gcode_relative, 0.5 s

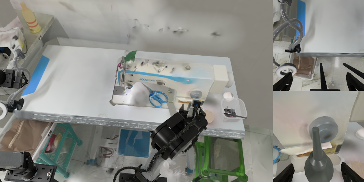R 364 -460 47, 96 -12 -27, -12 -99 -1, 81. L 278 296 279, 49 0 -87, 1 -100 1, 93. Camera -164 -241 931, 56 6 -83, 10 -99 0

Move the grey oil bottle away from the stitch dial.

T1 G91 G1 X0.2 Y0.0 Z-0.3 A-0.1 B0.1 C0.0 S26.0
